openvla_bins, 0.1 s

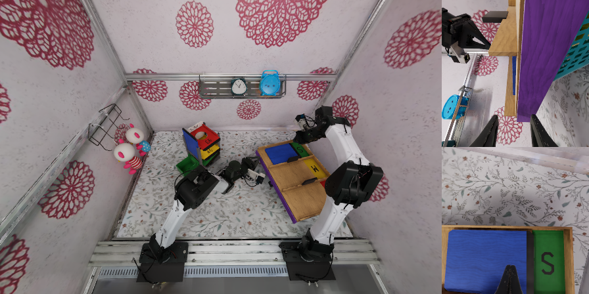R 404 -36 809, -22 21 95, 95 -17 26, 0. L 201 72 824, 81 -44 38, 0 64 77, 39. Camera 800, 0 -64 -77

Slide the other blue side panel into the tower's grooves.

136 128 131 123 130 128 0 128 128 128 128 128 128 111
